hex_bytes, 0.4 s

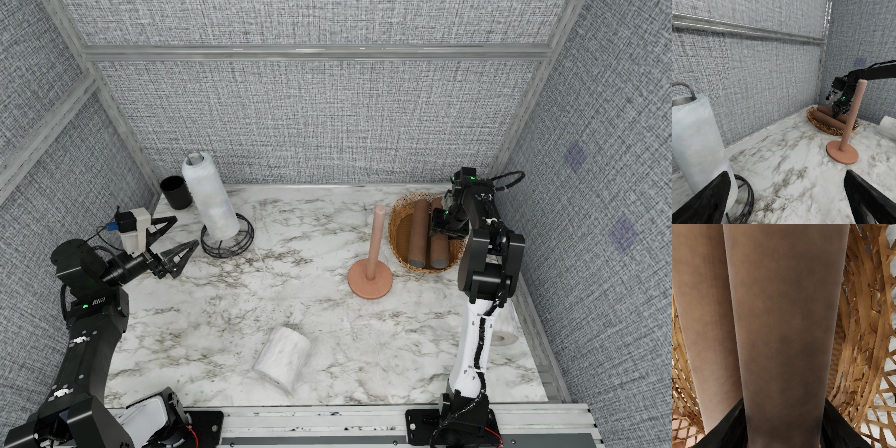R 309 827 616, -14 98 17, 97 17 -18, 49. L -325 574 436, 71 1 70, 70 -2 -71, 90. Camera 882, 0 78 62, 100 0 0

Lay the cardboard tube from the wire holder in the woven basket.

7FA7FF8018008008007EE800800800800800800000
